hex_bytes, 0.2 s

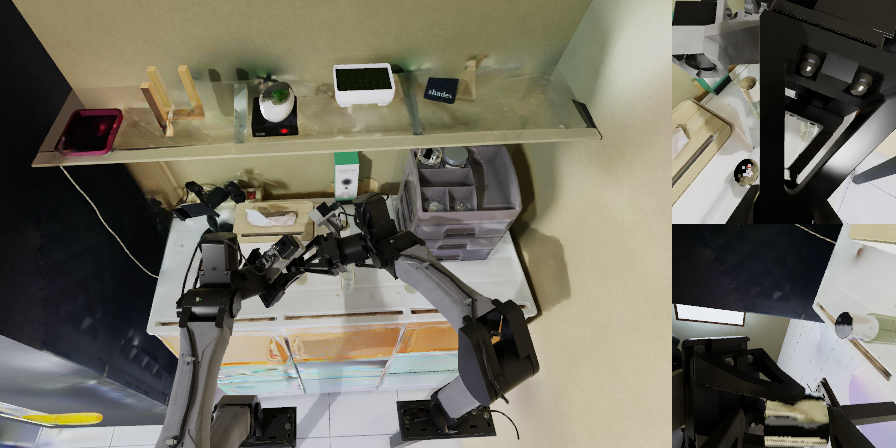R -72 704 361, -95 25 -17, 20 94 26, 57. L -86 708 352, 65 55 52, 57 10 -82, 32. Camera 903, 0 84 55, 100 0 0

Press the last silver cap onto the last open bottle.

7CB81A70F7B28068375E3808814806800800800FFF
